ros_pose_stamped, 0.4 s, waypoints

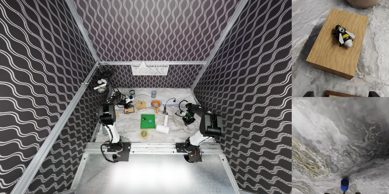R 206 -348 31, -22 -8 -97, 33 -94 0, 27. L 410 222 90, 26 -73 -64, -94 -34 0, 58. Camera -126 58 887, 63 1 -78, 1 -100 -1
right_pose: {position: {x: 0.2055, y: -0.3484, z: 0.0315}, orientation: {x: 0.979, y: 0.169, z: -0.117, w: 0.020}}
right_gripper: {position: 0.0268}
left_pose: {position: {x: 0.4096, y: 0.2219, z: 0.0896}, orientation: {x: 0.741, y: -0.519, z: 0.347, w: 0.247}}
left_gripper: {position: 0.0582}

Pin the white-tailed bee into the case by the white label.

right_pose: {position: {x: 0.2017, y: -0.3525, z: 0.0130}, orientation: {x: 0.979, y: 0.171, z: -0.108, w: 0.023}}
right_gripper: {position: 0.0262}
left_pose: {position: {x: 0.4097, y: 0.2223, z: 0.0891}, orientation: {x: 0.742, y: -0.519, z: 0.346, w: 0.245}}
left_gripper: {position: 0.0593}
